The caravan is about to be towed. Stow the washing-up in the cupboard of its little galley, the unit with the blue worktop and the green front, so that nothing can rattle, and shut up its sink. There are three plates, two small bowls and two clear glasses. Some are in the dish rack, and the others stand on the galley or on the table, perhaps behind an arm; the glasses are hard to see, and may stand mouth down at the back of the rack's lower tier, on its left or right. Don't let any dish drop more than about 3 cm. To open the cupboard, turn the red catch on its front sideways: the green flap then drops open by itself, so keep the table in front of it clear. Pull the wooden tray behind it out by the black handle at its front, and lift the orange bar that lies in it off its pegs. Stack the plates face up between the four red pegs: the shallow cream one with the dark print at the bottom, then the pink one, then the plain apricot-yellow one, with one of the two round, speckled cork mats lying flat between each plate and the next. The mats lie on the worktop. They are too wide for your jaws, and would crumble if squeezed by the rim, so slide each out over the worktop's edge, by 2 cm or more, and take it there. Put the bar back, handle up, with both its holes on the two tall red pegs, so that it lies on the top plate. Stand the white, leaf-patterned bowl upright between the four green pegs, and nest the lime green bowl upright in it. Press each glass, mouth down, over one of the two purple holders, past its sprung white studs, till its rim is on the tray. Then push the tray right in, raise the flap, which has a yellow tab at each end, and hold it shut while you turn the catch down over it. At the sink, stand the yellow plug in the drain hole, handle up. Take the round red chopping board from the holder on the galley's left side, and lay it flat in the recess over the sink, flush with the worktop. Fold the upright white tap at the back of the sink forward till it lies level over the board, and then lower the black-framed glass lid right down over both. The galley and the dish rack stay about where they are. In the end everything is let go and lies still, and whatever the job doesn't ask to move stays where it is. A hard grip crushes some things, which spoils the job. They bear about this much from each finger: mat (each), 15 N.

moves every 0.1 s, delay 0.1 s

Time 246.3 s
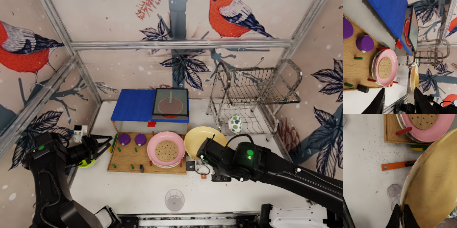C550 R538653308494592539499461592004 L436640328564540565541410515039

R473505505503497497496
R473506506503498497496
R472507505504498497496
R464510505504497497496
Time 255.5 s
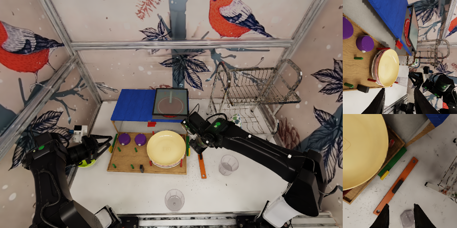C550 R531664338498592539577476560031 L436640328564540565541410515039

R506522510501527515500
R505524510501528515500
R504528508502527515500
R503527506502525514500
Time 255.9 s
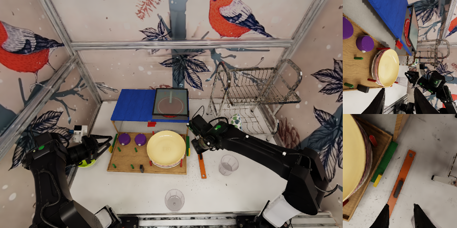C550 R535672340499593538591485538031 L436640328564540565541410515039

R502525505502521512500
R498513506503515509500
R498510507503513508500
R499511505503511507500
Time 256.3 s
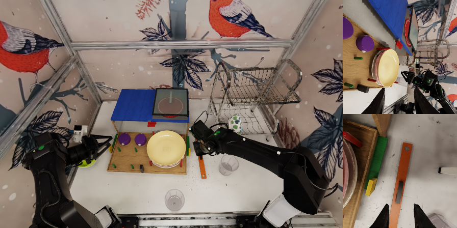C550 R537680340499593538597493521031 L436640328564540565541410515039

R502515503501511506500
R503514502501510505500
R501511504501509505500
R501511503501508504500
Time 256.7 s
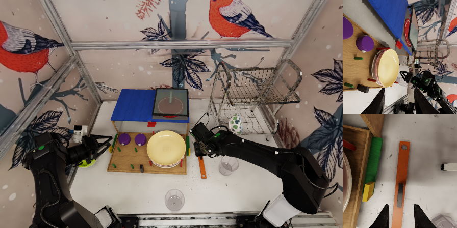C550 R537683340498592539599496513031 L436640328564540565541410515039

R501512502501508503500
R502513501500508503500
R502511502500506502500
R502508502501505502500
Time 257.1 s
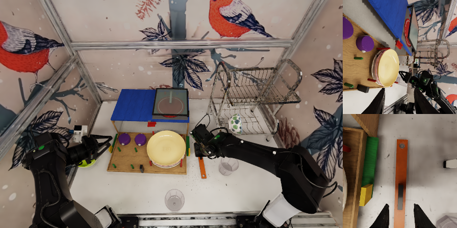C550 R538686339498592539600499508031 L436640328564540565541410515039

R501505503501504502500
R501504502501503501500
R501503503
R501503503
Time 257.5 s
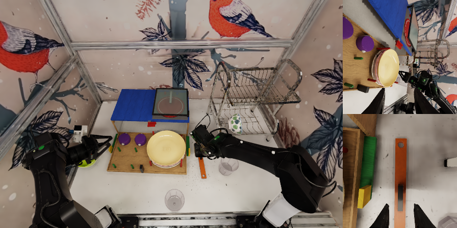C550 R538686339498592539600500506031 L436640328564540565541410515039

R501503502
R501503501
R501502500
hold
